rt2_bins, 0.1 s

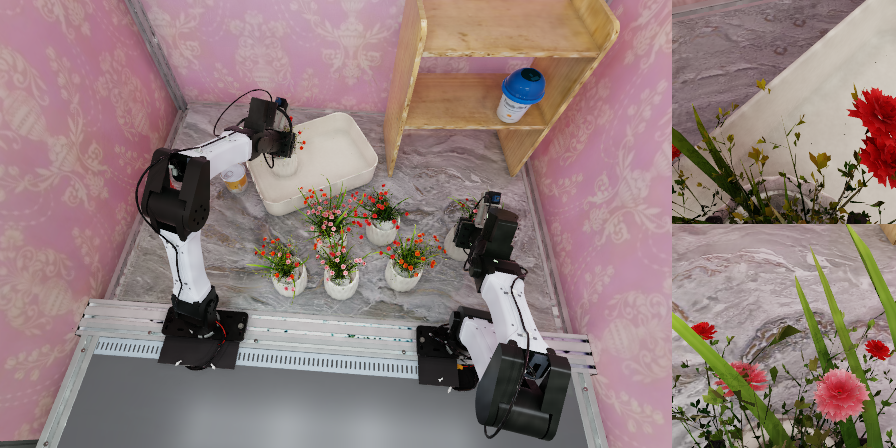R 281 -342 109, 81 -10 -58, -12 -99 0, 57. L 511 180 111, 68 -17 -72, -24 -97 0, 56. Camera -193 -15 902, 49 2 -87, 7 -100 1

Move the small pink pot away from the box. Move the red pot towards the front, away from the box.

0 126 128 131 128 128 128 96 126 128 131 128 128 128 96
